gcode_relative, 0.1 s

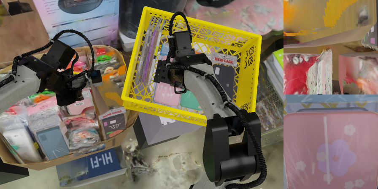R 386 -254 42, 24 2 -97, -23 -97 -8, 75. L 339 38 16, 0 -39 -92, -97 -22 9, 21. Camera 51 -79 928, 30 -8 -95, -3 -100 8

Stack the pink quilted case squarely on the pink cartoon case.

T1 G91 G1 X0.1 Y0.1 Z-2.2 A0.0 B0.0 C0.0 S63.6
T2 G91 G1 X-0.8 Y0.9 Z-3.4 A0.1 B0.2 C0.0 S20.1
